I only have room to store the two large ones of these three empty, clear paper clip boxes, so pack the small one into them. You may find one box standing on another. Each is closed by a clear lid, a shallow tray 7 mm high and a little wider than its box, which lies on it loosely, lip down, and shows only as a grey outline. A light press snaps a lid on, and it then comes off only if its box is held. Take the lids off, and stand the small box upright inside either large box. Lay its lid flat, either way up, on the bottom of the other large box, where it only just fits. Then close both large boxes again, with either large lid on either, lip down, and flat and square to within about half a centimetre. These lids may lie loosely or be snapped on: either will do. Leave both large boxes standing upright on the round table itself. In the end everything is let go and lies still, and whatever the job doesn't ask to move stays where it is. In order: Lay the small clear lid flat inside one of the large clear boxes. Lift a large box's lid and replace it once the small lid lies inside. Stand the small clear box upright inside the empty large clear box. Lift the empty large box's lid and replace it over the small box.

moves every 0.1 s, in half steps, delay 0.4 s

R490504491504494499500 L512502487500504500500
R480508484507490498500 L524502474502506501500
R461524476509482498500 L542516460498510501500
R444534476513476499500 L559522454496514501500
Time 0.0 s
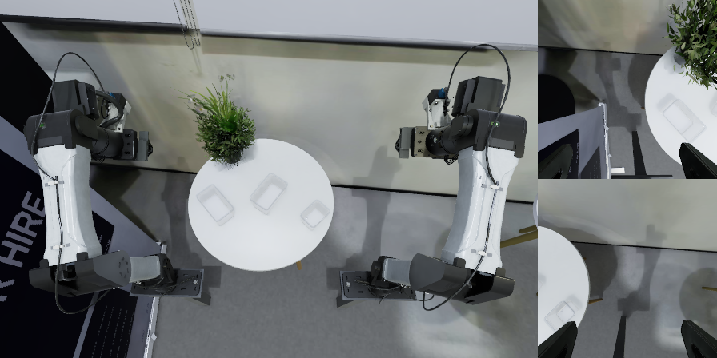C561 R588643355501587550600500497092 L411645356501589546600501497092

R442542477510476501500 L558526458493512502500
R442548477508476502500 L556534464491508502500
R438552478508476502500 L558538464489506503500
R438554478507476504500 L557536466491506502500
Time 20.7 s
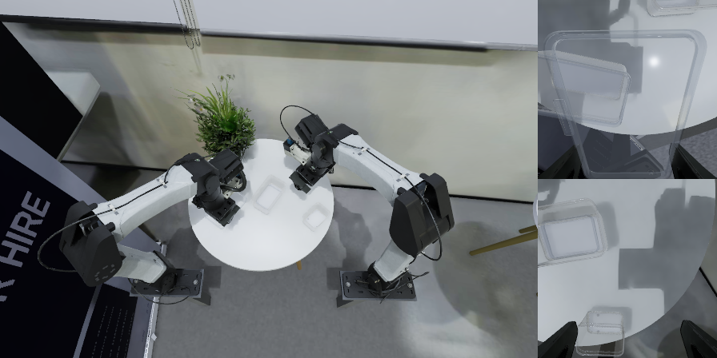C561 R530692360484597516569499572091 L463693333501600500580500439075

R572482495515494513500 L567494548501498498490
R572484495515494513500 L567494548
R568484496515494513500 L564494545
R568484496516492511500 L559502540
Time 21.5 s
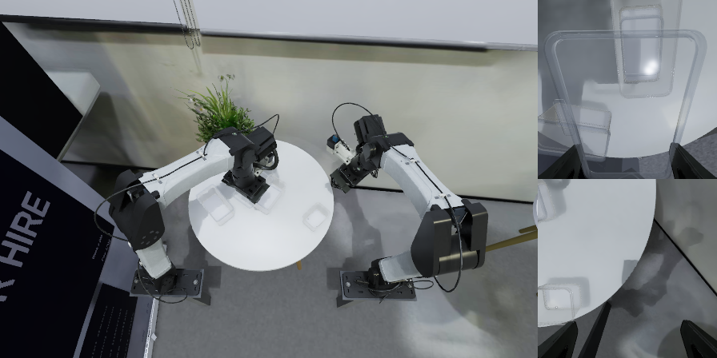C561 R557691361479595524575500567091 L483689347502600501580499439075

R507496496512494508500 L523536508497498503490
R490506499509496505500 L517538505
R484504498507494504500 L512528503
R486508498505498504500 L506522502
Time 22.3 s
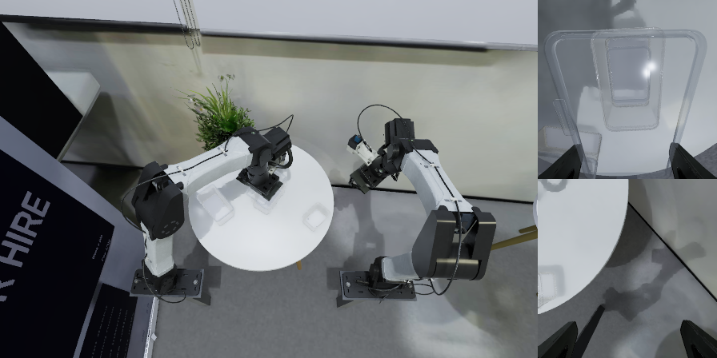C561 R567692363476593529575499566091 L490695350502600501580499440075

R488516497499500504500 L501524498495500505490
R489514495 L501524498495500505490
R488516497 L501526498495500505490
R488510497 L501524498495500505490
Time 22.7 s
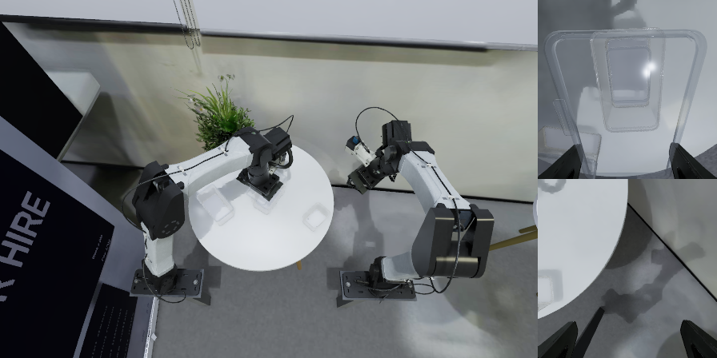C561 R566695363476592529576500565091 L490695350502600501580499440075

R491506493 L499524496495500505490
R493502494 L499522496495500505490
R493502494 L499522498495500505490
R493502494 L501520498495500505490
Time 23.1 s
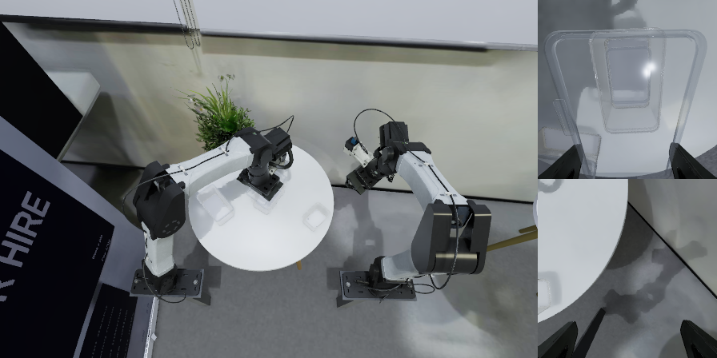C561 R566697364475593528576501565091 L490696351502600501580499440075

R493502494 L501520498495500505490
R493502494 L501520498495500505490
R493502494 L501520498495500505490
R493498494 L501518498
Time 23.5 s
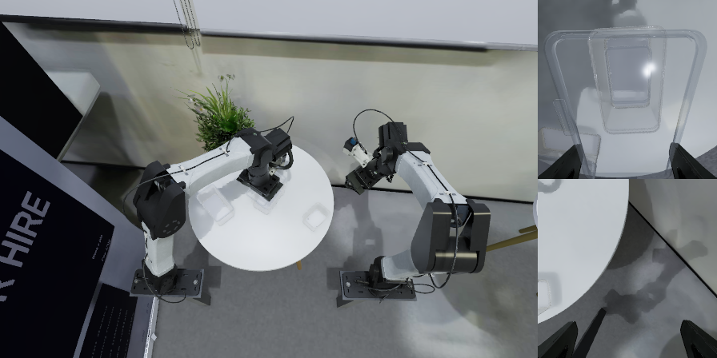C561 R566697364475593528576501565091 L490696350501600501580499440075

R494494498 L501514498
R496492501 L502506501
R496490501 L502500501
R496492499
R496492499
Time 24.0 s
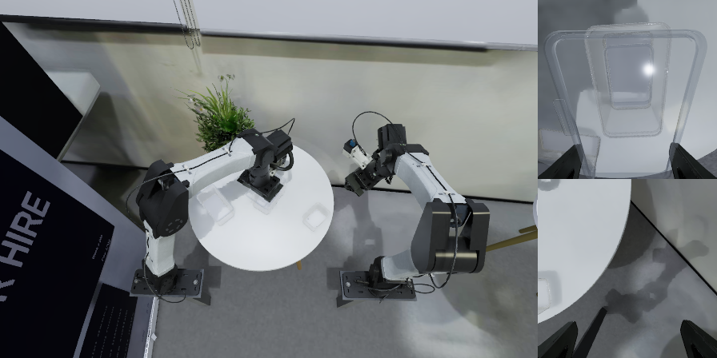C561 R565699363475593527576501565091 L490699350499600499580500440075

R496490499 L504506501
R496490501 L506512502500498500490
R496490501 L508520502500496500490
R498490501 L510526503500494500490
R498490501 L506528500498494501490
R498490501 L502524499497494503490
R498490501 L502522499
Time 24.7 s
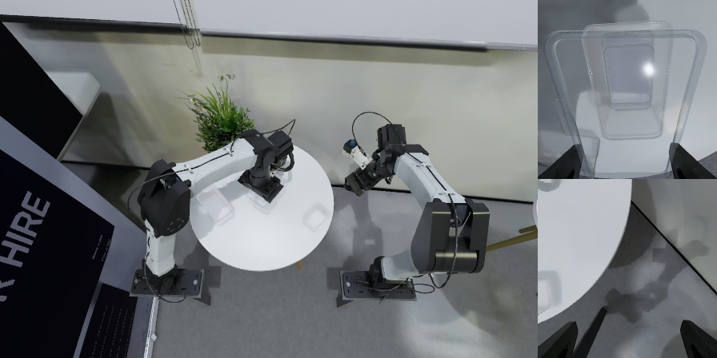C561 R565699363475593527576501565091 L491700351500600499580500440075

R498490501 L502522499
R498490501 L502522499
R498490501 L499522498
R498494499 L499520498
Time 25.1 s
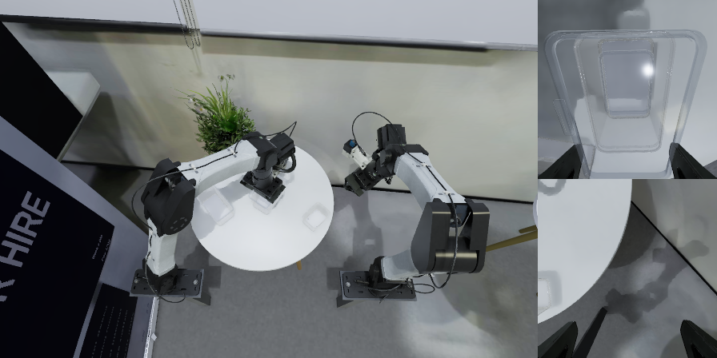C561 R565699363475593527576501565091 L492702351499600499581500442075

L499514498
L499512498
L499510498
L499510498
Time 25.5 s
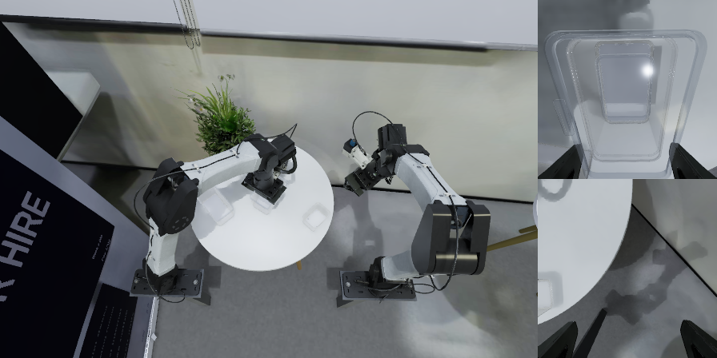C561 R565698363474592528576501565091 L492704351499600499582500442075

L497510497
L499508498
L499506498
L499506498
L498504499
